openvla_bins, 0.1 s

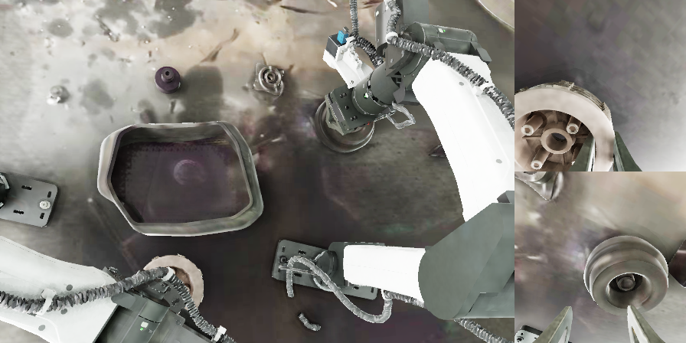R 150 -96 686, -22 16 96, 89 -38 26, 52. L -166 208 604, -19 30 93, -75 58 -34, 17. Camera 703, 21 -15 -97

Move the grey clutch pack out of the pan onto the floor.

128 128 128 128 128 128 140 128 128 128 128 128 129 0
